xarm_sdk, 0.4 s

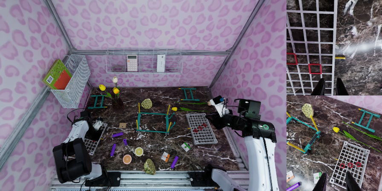R 254 -290 303, 64 30 -70, 42 -91 0, 28. L 229 385 55, 4 0 -100, -24 -97 -1, 18. Camera -81 59 886, 63 1 -77, 0 -100 -1
right.set_servo_cartesian([253.7, -289.9, 303.0, -179.6, -45.4, 24.8])
right.set_gripper_position(253)
left.set_servo_cartesian([229.3, 385.4, 54.7, -179.5, -2.1, -14.1])
left.set_gripper_position(166)

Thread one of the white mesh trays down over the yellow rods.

right.set_servo_cartesian([253.7, -289.8, 302.9, -179.6, -45.4, 24.7])
right.set_gripper_position(260)
left.set_servo_cartesian([222.2, 384.1, 34.1, -180.5, -0.2, -14.0])
left.set_gripper_position(173)
